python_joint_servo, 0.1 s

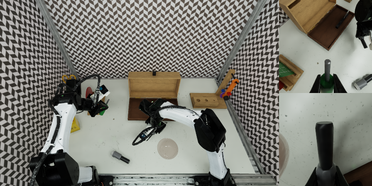R joints 46 118 92 -64 0 -90, 264 -19 56, -2 -1 -100, 67 74 -2, 26. L joints 8 78 76 -63 37 54, 314 248 242, 40 -56 -73, -81 -58 -1, 22. Camera -119 57 879, 63 1 -77, 0 -100 -2
right.servo_j([0.811, 2.060, 1.597, -1.111, -0.004, -1.578])
right.gripper.move(0.026)
left.servo_j([0.143, 1.368, 1.330, -1.093, 0.654, 0.950])
left.gripper.move(0.022)

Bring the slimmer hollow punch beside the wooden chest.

right.servo_j([0.943, 2.111, 1.677, -1.106, 0.001, -1.592])
right.gripper.move(0.000)
left.servo_j([0.142, 1.367, 1.335, -1.083, 0.676, 0.949])
left.gripper.move(0.000)
